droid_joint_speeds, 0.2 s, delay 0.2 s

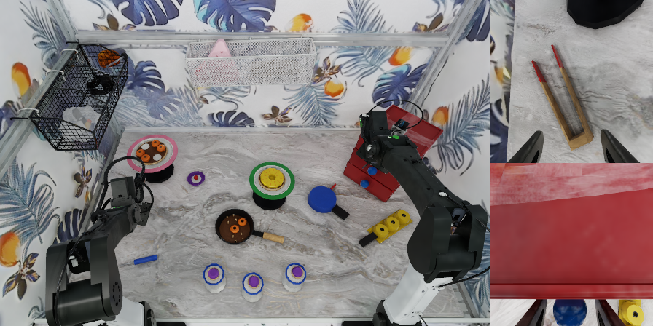R joints 4 103 90 -44 32 41, 453 -368 190, 49 -51 -71, -73 -69 -1, 49. L joints 13 86 41 -8 -9 23, 349 408 55, 54 28 -79, -3 -93 -36, 59. Camera -116 58 874, 62 -1 -78, -1 -100 1

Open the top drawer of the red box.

[0.00, 0.00, 0.00, 0.00, 0.00, 0.00, 0.47, 0.03, 0.07, -0.16, 0.47, -0.01, -0.33, 0.34]
